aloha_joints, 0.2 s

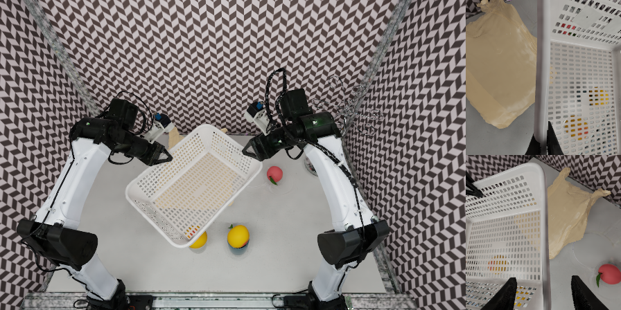R joints 17 101 123 -75 -30 -18, 369 -105 344, 34 63 -70, 74 -64 -21, 58. L joints -11 99 115 -79 29 19, 363 154 300, 28 -55 -78, -65 -71 27, 5. Camera -109 -55 892, 63 1 -78, 0 -100 -1
[-0.199, 1.736, 2.009, -1.373, 0.502, 0.333, 0.05, 0.289, 1.770, 2.149, -1.309, -0.529, -0.310, 0.61]

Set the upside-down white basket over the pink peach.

[-0.199, 1.736, 2.009, -1.373, 0.502, 0.333, 0.00, 0.307, 1.785, 2.135, -1.265, -0.535, -0.297, 0.60]
